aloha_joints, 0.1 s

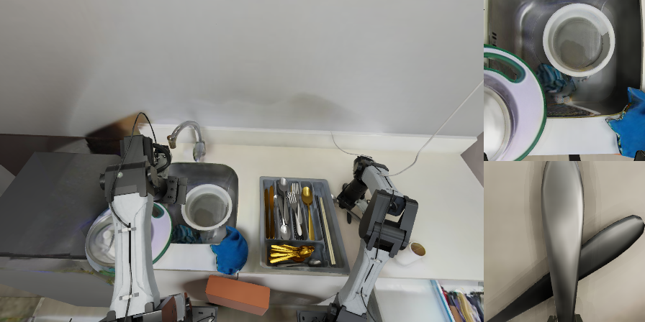R joints -17 128 100 -62 -2 118, 409 -348 21, 1 3 -100, -71 70 1, 11. L joints 13 78 98 -85 6 12, 274 277 293, 43 -1 -90, 0 -100 1, 92. Camera -69 72 877, 63 0 -78, 3 -100 3
[0.232, 1.358, 1.708, -1.486, 0.110, 0.211, 1.00, -0.296, 2.228, 1.742, -1.085, -0.030, 2.055, 0.11]

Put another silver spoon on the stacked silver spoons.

[0.232, 1.358, 1.708, -1.486, 0.110, 0.211, 1.00, -0.336, 2.222, 1.794, -1.097, -0.032, 2.006, 0.00]
